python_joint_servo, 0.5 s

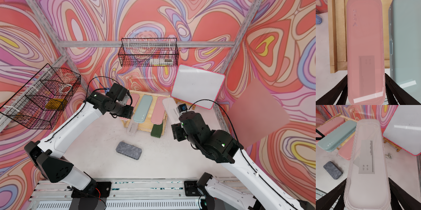R joints 42 58 72 -60 18 17, 233 -165 293, 71 21 -67, 30 -95 1, 69. L joints -30 96 100 -68 -7 -14, 353 125 235, 43 -12 -89, -25 -97 1, 69. Camera -50 -59 795, 63 0 -77, -1 -100 0
right.servo_j([0.727, 1.017, 1.263, -1.044, 0.320, 0.294])
right.gripper.move(0.069)
left.servo_j([-0.526, 1.673, 1.745, -1.181, -0.114, -0.241])
left.gripper.move(0.069)

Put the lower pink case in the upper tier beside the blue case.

right.gripper.move(0.029)
left.servo_j([-0.526, 1.660, 1.717, -1.165, -0.123, -0.248])
left.gripper.move(0.079)
